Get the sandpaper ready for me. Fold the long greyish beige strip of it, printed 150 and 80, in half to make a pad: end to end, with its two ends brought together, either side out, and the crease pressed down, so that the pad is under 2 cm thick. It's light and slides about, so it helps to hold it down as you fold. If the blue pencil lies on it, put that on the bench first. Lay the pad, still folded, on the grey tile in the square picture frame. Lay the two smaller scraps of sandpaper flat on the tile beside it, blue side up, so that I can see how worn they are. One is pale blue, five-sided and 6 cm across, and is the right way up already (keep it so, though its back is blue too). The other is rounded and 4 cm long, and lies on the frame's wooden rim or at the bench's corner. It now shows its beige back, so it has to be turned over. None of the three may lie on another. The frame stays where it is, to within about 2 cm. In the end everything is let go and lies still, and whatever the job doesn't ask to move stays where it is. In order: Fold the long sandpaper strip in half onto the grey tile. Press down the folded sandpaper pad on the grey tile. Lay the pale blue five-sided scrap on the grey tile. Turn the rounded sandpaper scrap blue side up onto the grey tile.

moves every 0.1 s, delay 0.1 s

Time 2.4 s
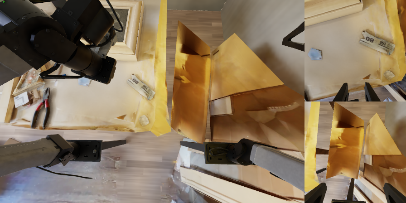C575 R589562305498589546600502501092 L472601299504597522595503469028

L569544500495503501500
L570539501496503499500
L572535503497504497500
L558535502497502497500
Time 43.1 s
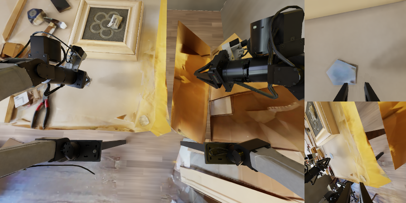C575 R538596301442576530565565461015 L430632311508593535597501475027

hold
L498506501500502500500
L497514502500505500500
L498518502500505500500
L500521501499504500500
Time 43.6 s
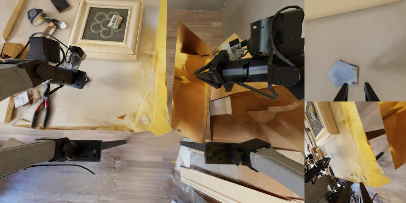C575 R538596301442576530565565461015 L429633312509593535596501474027

L501517501500503500500
L501514503
L501509503
L501506503
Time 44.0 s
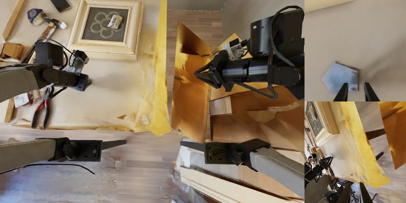C575 R538596301442576530565565461015 L429638311510593535596501471027

L501504501500501500472
L501504500499500500472
L501505499498500500490
L500505499498500500492
